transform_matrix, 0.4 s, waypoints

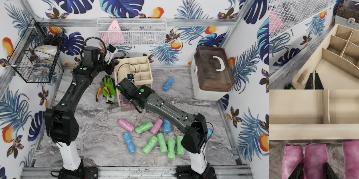R 372 31 206, 60 8 -80, 14 -99 0, 39. L 532 113 296, 63 -64 -44, -73 -68 -4, 5. Camera -86 26 944, 56 -1 -83, -1 -100 1
right matrix: 0.787 0.140 0.601 0.372 0.114 -0.990 0.081 0.031 0.606 0.005 -0.795 0.206; gripper: 0.039
left matrix: 0.274 -0.728 0.629 0.532 -0.342 -0.685 -0.643 0.113 0.899 -0.039 -0.437 0.296; gripper: 0.005

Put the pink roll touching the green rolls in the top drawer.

right matrix: 0.801 0.140 0.582 0.362 0.128 -0.990 0.062 0.021 0.584 0.024 -0.811 0.256
left matrix: 0.370 -0.716 0.592 0.526 -0.358 -0.698 -0.620 0.115 0.858 0.017 -0.514 0.270
